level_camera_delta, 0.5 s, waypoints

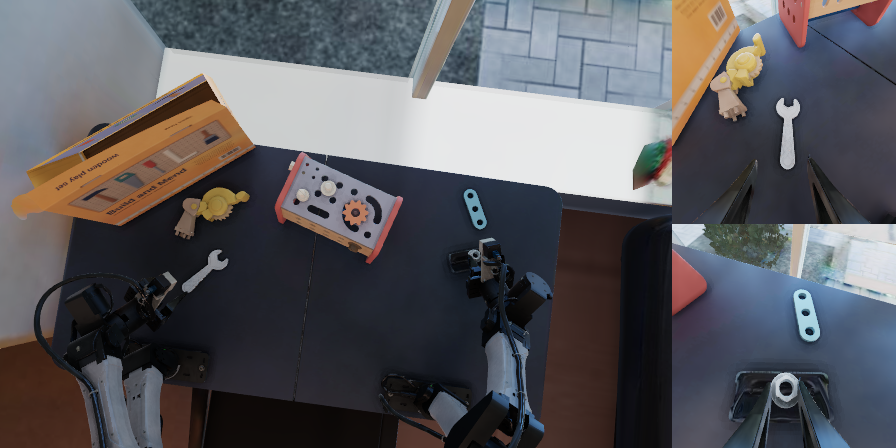R 326 1099 33, -14 69 71, 98 -2 20, 25. L -369 1058 -33, 51 70 50, 69 2 -72, 49. Camera 1144, 0 99 10, 100 0 0

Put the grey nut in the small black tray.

R499508495496502502475 L500500500500500500501
